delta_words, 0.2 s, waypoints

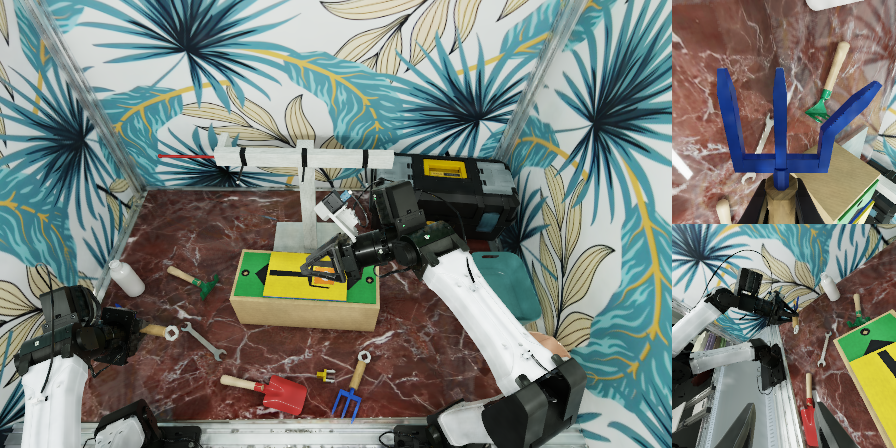R -35 550 344, -94 34 -8, 15 60 78, 44. L -401 755 307, 12 84 53, 13 -54 83, 19. Camera 896, 1 78 62, 100 -2 0

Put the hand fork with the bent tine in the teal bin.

R left 29 up 17 near 1 tipaway 1 ccw 5 tipleft 8 open 1 L right 57 up 48 away 25 tipaway 18 cw 16 tipright 3 close 19
